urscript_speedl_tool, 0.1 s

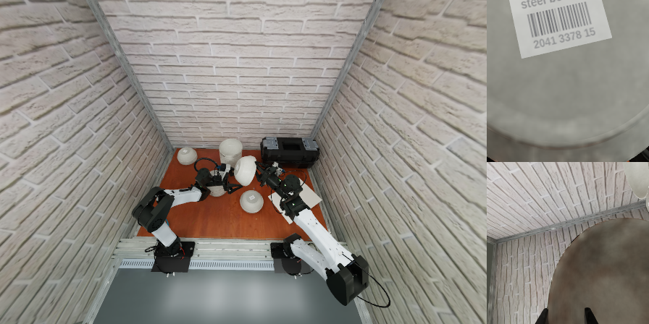R 65 507 402, -67 -12 73, -29 95 -10, 24. L -9 622 401, 99 -9 5, 3 -12 -99, 93. Camera 877, 1 77 64, 100 -1 0

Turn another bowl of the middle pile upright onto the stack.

speedl(in_tool([-0.057, -0.099, 0.036, 0.53, -0.11, 0.05]), a=5) # right
rq_move(189) # right
speedl(in_tool([0.003, -0.043, -0.024, -0.04, -0.05, -0.18]), a=5) # left
rq_move(0) # left
